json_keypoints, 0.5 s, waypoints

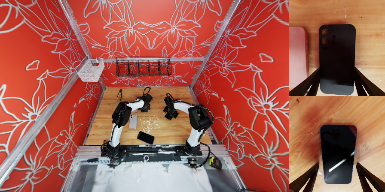R 330 -214 18, 15 -14 -98, -63 -77 1, 93. L 406 55 25, 38 1 -92, 0 -100 -1, 74. Camera -142 51 867, 65 0 -76, -1 -100 -1
{"right": {"points": [312.0, -197.3, 135.4, 365.8, -169.7, 17.3, 294.4, -257.3, 18.4]}, "left": {"points": [360.0, 54.2, 136.2, 405.9, 7.9, 25.0, 405.5, 102.1, 25.5]}}

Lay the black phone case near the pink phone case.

{"right": {"points": [312.3, -197.2, 135.4, 366.8, -169.2, 17.6, 295.0, -257.3, 18.3]}, "left": {"points": [362.8, 51.9, 124.8, 407.8, 10.7, 13.2, 407.4, 94.7, 13.7]}}
